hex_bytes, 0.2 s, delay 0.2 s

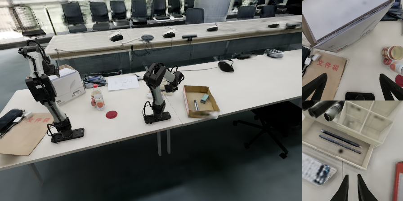R 151 776 1101, -10 78 62, 96 -8 26, 17. L -676 538 923, -14 89 43, 96 1 29, 94. Camera 849, 0 63 78, 100 0 0

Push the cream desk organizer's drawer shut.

7AF7AE8AB81279980CD48800800800800800800000
